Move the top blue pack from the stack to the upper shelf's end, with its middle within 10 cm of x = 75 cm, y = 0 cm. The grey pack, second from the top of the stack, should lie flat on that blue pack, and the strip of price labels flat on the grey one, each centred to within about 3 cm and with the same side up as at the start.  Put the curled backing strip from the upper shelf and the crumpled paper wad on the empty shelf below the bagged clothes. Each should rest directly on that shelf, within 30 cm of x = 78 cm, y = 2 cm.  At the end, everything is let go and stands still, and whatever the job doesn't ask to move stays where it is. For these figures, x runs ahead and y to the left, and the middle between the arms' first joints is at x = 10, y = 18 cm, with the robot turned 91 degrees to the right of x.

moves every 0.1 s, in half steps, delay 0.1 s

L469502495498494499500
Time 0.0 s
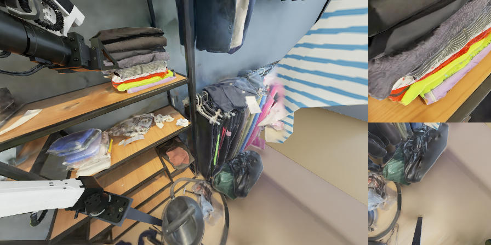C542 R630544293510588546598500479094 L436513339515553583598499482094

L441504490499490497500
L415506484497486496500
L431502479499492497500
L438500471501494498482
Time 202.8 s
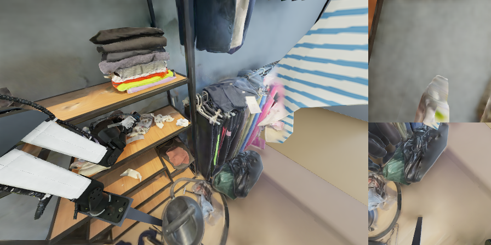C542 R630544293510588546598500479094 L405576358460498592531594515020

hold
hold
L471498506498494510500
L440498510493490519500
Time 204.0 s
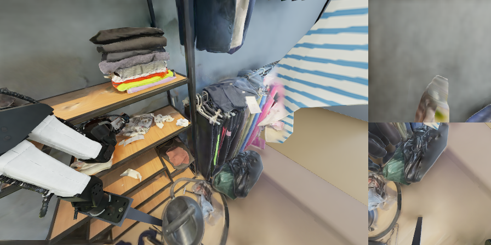C542 R630544293510588546598500479094 L384578358445499584516598512020

L443476495512472499500
L435468492522474490500
L434460491533478482500
L439458489540488475500
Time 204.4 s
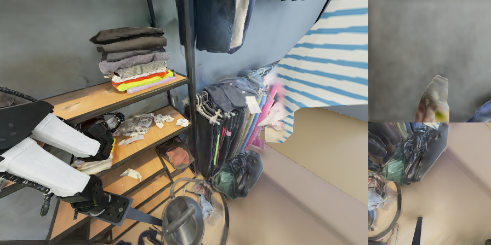C542 R630544293510588546598500479094 L376577358437498577515598515020

L442460491545494470500
L445462490548502467500
L450464490549508466500
L452466484550510464500
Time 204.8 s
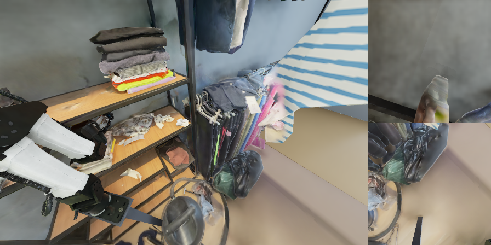C542 R630544293510588546598500479094 L362576353429495570526591532020

L455470479550512464500
L459476474541510468500
L463486472532510475500
L466490473522506482500
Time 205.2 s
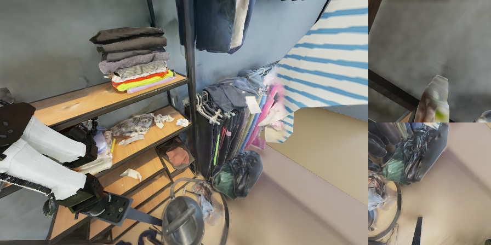C542 R630544293510588546598500479094 L352574347427493568538579549020

L469494477516502485500
L482494487512502488500
L486500491515504483500
L485508493515504476500
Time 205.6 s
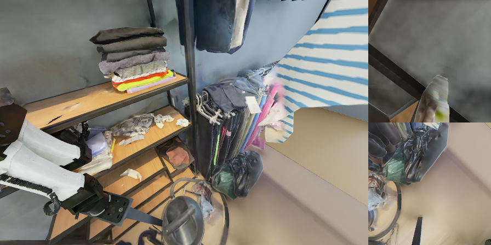C542 R630544293510588546598500479094 L346573342425493566541573555020

L485510493514502475500
L486514496514502474500
L488512501514504475500
L488512501514504475500
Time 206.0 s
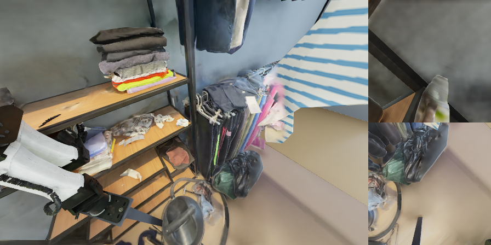C542 R630544293510588546598500479094 L343575340425496565547565559020

L491508505509502480500
L489508504510502478500
L489506506512502479500
L484504506513502477500
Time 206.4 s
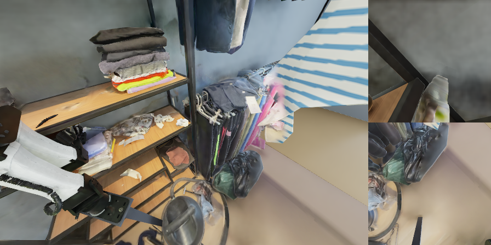C542 R630544293510588546598500479094 L342578339425500566553559561020

L488500507511502481500
L490496511509502486500
L494492513506502492500
L494488513505502494500
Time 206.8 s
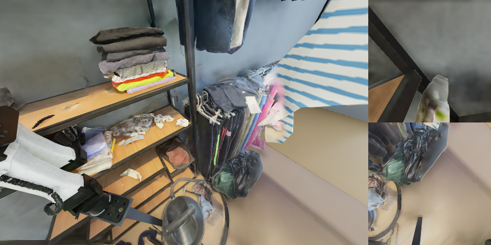C542 R630544293510588546598500479094 L341580339424503565557553563020

L494488513504502495500
L494488513504502495500
L496488509
L497490505
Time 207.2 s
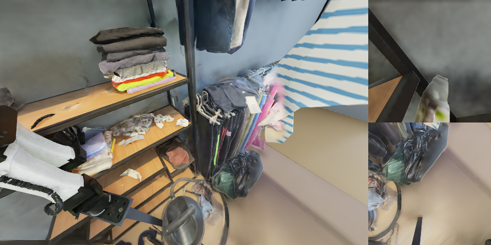C542 R630544293510588546598500479094 L341579339425504566558552563020

L498492504
L499494502
L499496502
hold
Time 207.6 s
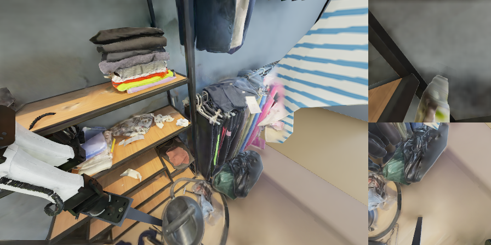C542 R630544293510588546598500479094 L340579340425505566559550563020

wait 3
L496502500502502496500
L493506501502506490500
L491508500502506490500
L490512498501508487500
L493516497502508486500
L492516494502508486500
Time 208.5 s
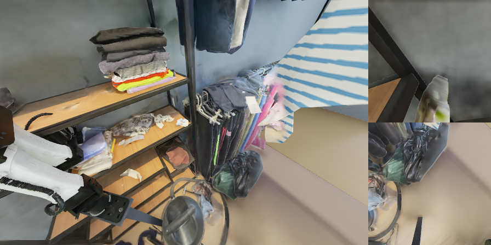C542 R630544293510588546598500479094 L338579340427506568562547563020

L495518497500510487500
L495520502495510487500
L498516504496510489500
L502516505491508491500
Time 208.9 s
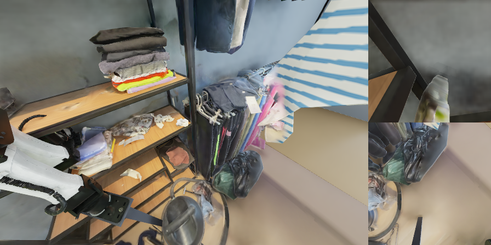C542 R630544293510588546598500479094 L337581339430510570567543561020

L502518505488508492500
L500520504484508492500
L498520504481508493500
L500520500485506495500
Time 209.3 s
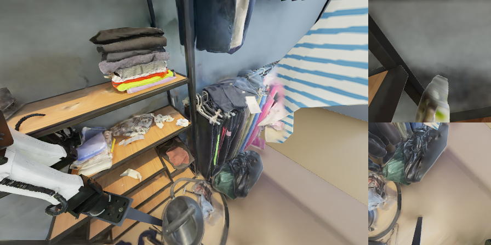C542 R630544293510588546598500479094 L336582341433515572571542557020

L503518499488504497500
L503518499490502498500
L501512498491502500500
L501508498493502501500
